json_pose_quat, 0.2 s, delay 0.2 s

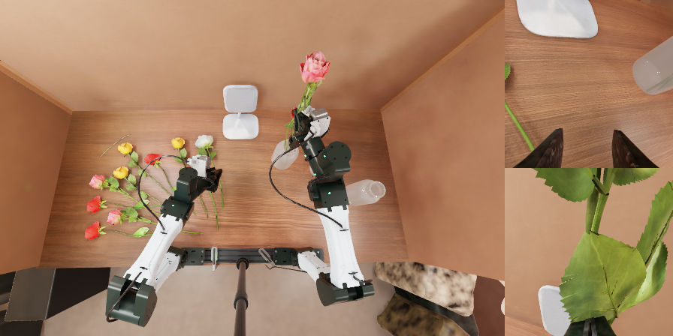R 450 -155 454, 93 36 -3, 36 -93 -3, 3. L 338 100 177, 64 -48 -60, -25 -87 42, 34. Camera 149 -7 998, 24 -4 -97, 1 -100 4
{"right": {"position": [0.450, -0.155, 0.454], "rotation": [0.138, -0.708, -0.123, -0.681], "gripper": 0.003}, "left": {"position": [0.338, 0.100, 0.177], "rotation": [0.252, 0.894, -0.036, 0.370], "gripper": 0.034}}

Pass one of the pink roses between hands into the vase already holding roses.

{"right": {"position": [0.450, -0.167, 0.454], "rotation": [0.137, -0.708, -0.137, -0.679], "gripper": 0.000}, "left": {"position": [0.308, 0.146, 0.121], "rotation": [0.139, 0.966, 0.131, 0.175]}}
